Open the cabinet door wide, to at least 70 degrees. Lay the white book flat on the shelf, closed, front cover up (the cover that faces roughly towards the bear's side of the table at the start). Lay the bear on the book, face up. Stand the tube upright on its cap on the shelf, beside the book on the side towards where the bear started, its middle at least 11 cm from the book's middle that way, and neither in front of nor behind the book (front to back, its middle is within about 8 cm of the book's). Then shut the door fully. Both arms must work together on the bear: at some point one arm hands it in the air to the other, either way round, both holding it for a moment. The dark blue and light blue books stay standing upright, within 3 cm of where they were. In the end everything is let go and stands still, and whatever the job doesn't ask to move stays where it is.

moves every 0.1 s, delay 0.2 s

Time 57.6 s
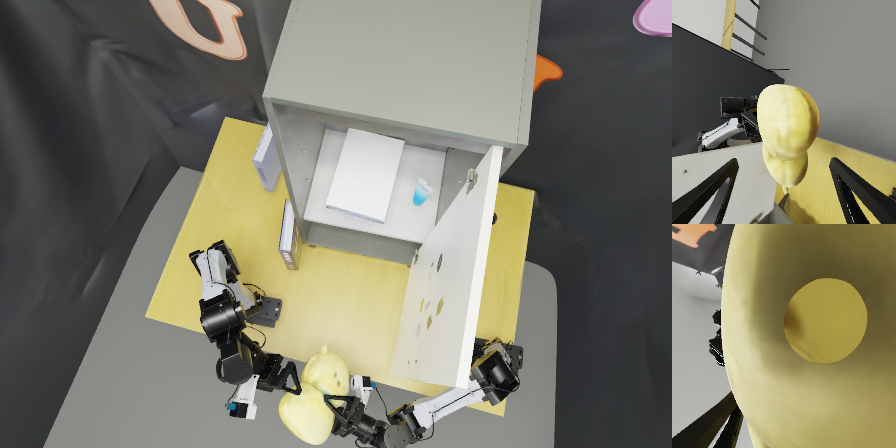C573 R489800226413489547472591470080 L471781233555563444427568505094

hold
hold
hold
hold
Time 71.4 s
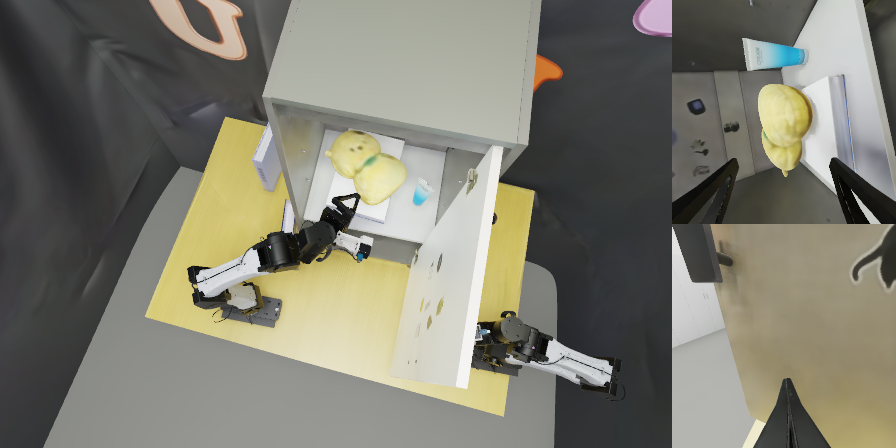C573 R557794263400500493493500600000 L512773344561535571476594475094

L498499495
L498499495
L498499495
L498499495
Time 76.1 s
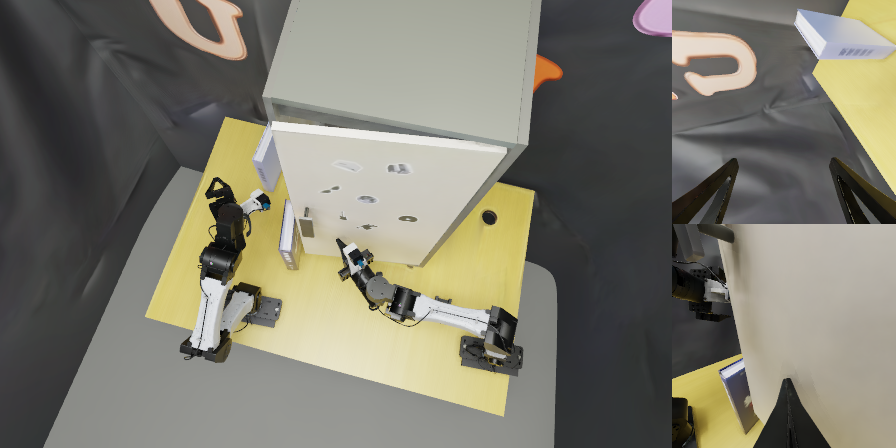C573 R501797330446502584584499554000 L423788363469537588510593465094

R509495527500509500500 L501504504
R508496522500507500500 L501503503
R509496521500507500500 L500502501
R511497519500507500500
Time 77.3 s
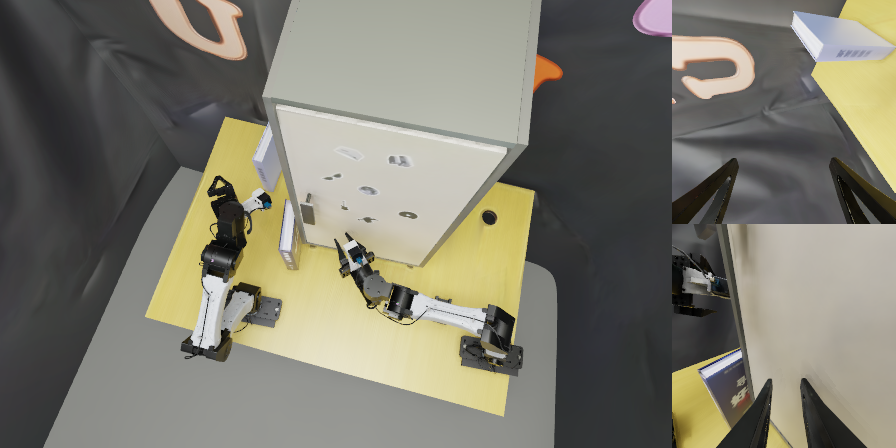C573 R505801331454504589589496546032 L423789364470537588509593464094

R518484484501503504525
R516488488501503504513
R514489491501503504500
R513487492501502504500
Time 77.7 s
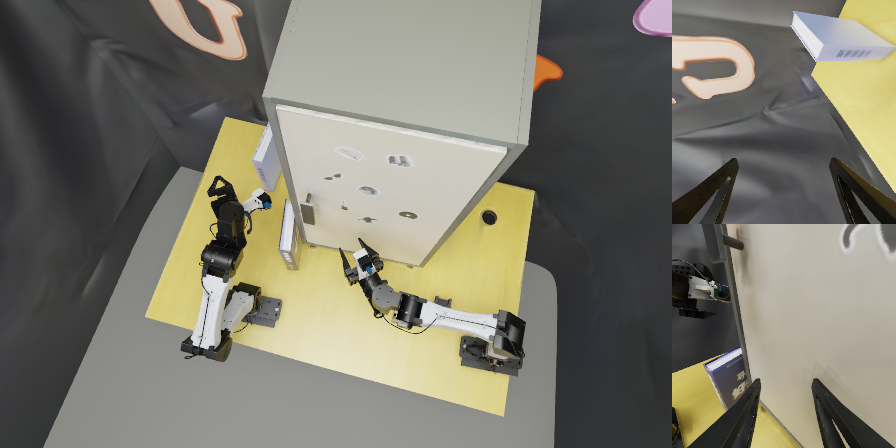C573 R509799326455503589589497545056 L423789364470537588509593464094

R513485492501502504500
R513484492501502504500
R513484492501502504500
R512486494500502503500
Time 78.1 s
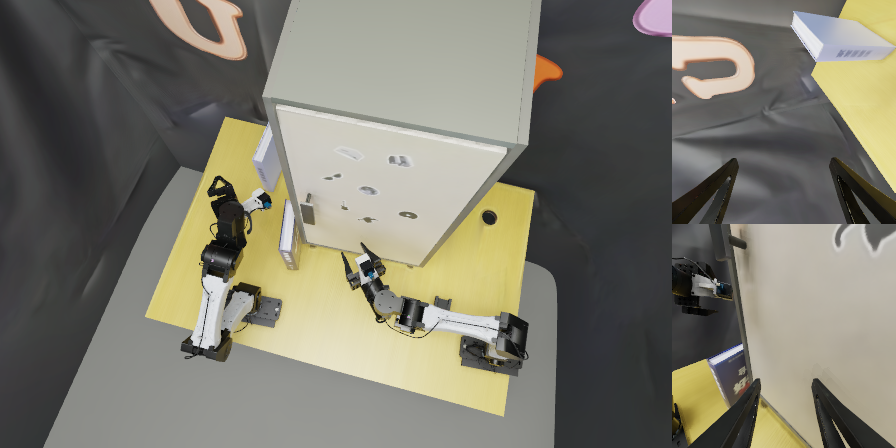C573 R511799323455503589589497545056 L423789364470537588509593464094

R511487497500502503500
R510488499500502503500
R509489500500502502500
R508490500
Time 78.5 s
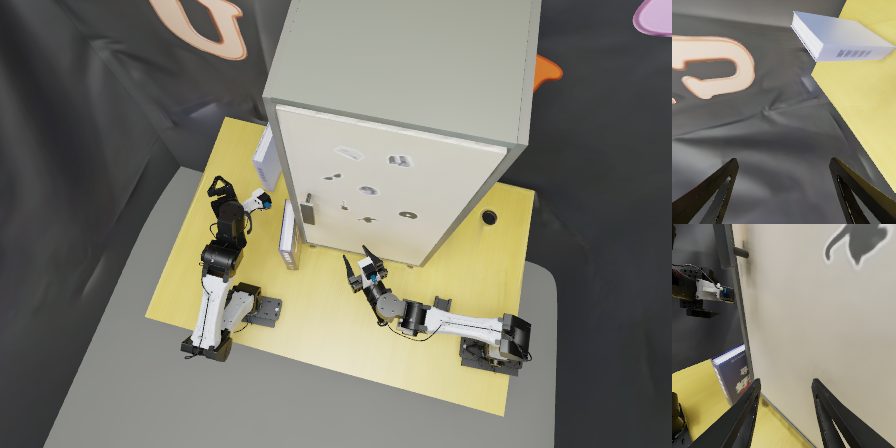C573 R512798321455502590589497545056 L423789364470537588509593464094

R508490500
R507491500
R504494500
R502498500
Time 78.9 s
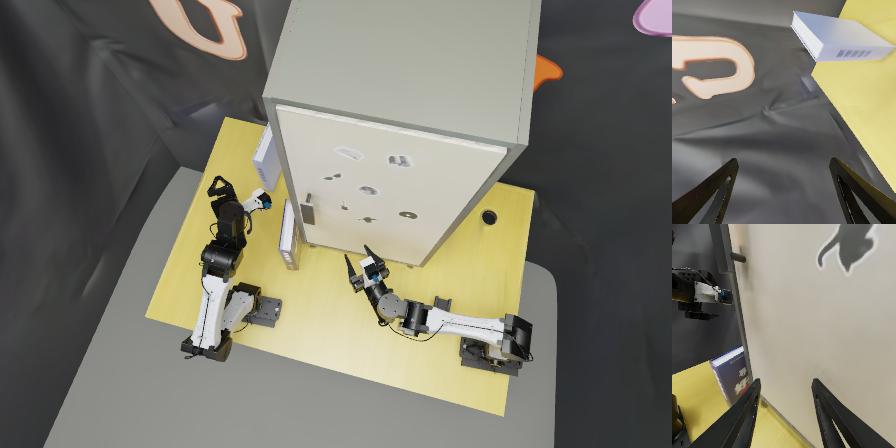C573 R513797321456501590590498544056 L423789364470537588509593464094

hold
hold
hold
hold
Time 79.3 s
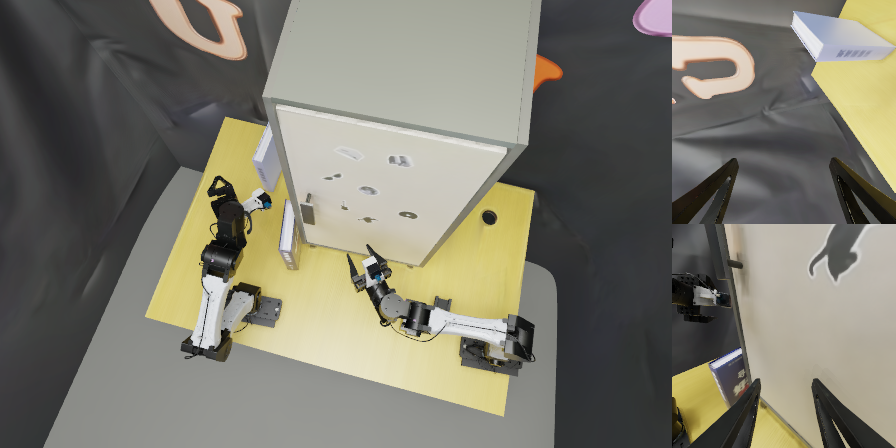C573 R514795321457501590590498543056 L423789364470537588509593464094

hold
hold
hold
hold
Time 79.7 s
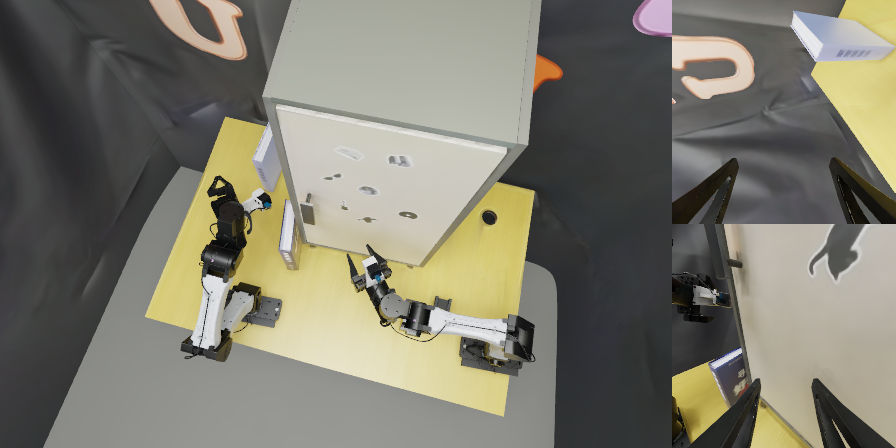C573 R514796321457502590590499543056 L423789364470537588509593463094

hold
hold
hold
hold
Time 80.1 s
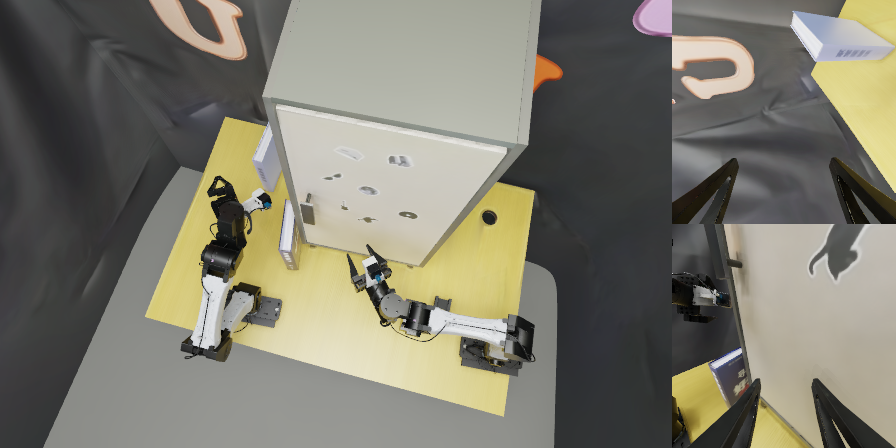C573 R514796321457502590590499543056 L423790364470537588509593463094

hold
hold
hold
hold
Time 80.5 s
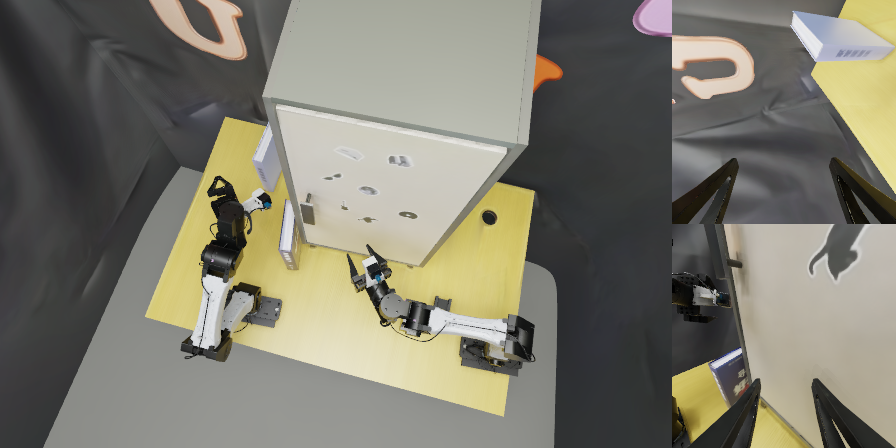C573 R514796321457502590590499543056 L423790364470537588509593463094

done
